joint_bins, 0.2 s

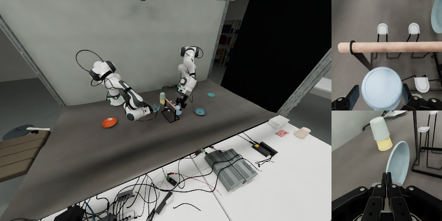R joints -8 45 27 -100 39 100 -120, 432 -169 129, -66 65 -38, 75 60 -28, 4. L joints -28 29 -5 -109 -41 151 84, 558 99 129, 6 -46 -88, -99 -12 0, 78. Camera 1357 -377 828, -73 30 -62, 39 92 0

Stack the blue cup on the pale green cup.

128 128 128 128 128 128 128 0 127 128 129 128 128 128 128 226
